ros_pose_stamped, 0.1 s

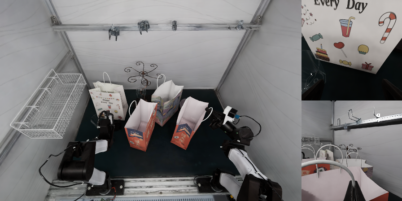R 287 -244 331, 70 66 26, 68 -74 6, 3. L 383 318 92, 89 10 -44, 11 -99 1, 94. Camera -124 65 890, 65 -2 -76, -2 -100 1
right_pose: {position: {x: 0.2873, y: -0.2441, z: 0.3308}, orientation: {x: -0.557, y: -0.242, z: -0.747, w: 0.272}}
right_gripper: {position: 0.0029}
left_pose: {position: {x: 0.3829, y: 0.3182, z: 0.0922}, orientation: {x: -0.847, y: -0.049, z: -0.529, w: 0.026}}
left_gripper: {position: 0.0944}

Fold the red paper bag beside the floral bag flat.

right_pose: {position: {x: 0.2894, y: -0.2442, z: 0.3469}, orientation: {x: -0.557, y: -0.240, z: -0.746, w: 0.275}}
right_gripper: {position: 0.0000}
left_pose: {position: {x: 0.3830, y: 0.3182, z: 0.0924}, orientation: {x: -0.846, y: -0.049, z: -0.530, w: 0.026}}
